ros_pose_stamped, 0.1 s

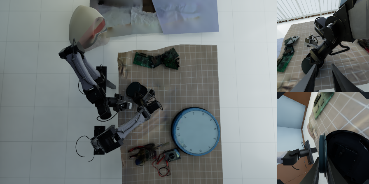R 279 121 79, -34 74 -58, 52 -37 -77, 18. L 233 48 211, 82 -4 -57, -11 -99 -10, 39. Camera 291 49 1027, 0 8 -100, 100 0 0
right_pose: {position: {x: 0.2790, y: 0.1215, z: 0.0787}, orientation: {x: -0.828, y: -0.325, z: 0.024, w: 0.456}}
right_gripper: {position: 0.0183}
left_pose: {position: {x: 0.2329, y: 0.0480, z: 0.2111}, orientation: {x: -0.882, y: 0.075, z: -0.464, w: 0.019}}
left_gripper: {position: 0.0388}

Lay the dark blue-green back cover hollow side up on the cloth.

right_pose: {position: {x: 0.2787, y: 0.1020, z: 0.1194}, orientation: {x: -0.840, y: -0.223, z: 0.075, w: 0.489}}
right_gripper: {position: 0.0000}
left_pose: {position: {x: 0.2437, y: 0.0442, z: 0.2085}, orientation: {x: -0.880, y: 0.069, z: -0.469, w: 0.016}}
left_gripper: {position: 0.0377}
